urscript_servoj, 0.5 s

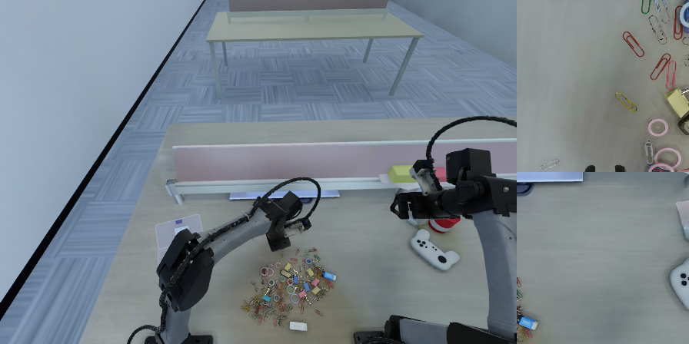R joints -13 76 98 -84 -6 -11, 272 -352 308, 48 0 -88, 0 -100 0, 93. L joints -47 113 92 -57 0 28, 288 -1 95, 15 -15 -98, -96 -26 -11, 13. Camera -70 63 839, 68 0 -73, -2 -100 -2
servoj([-0.2207, 1.3335, 1.7147, -1.4663, -0.1090, -0.1954]) # right
rq_move(0) # right
servoj([-0.8255, 1.9648, 1.6082, -1.0001, -0.0056, 0.4892]) # left
rq_move(219) # left

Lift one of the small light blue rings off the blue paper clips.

servoj([-1.0189, 2.4565, 2.2585, -1.2949, -0.0008, 0.2120]) # left
rq_move(222) # left
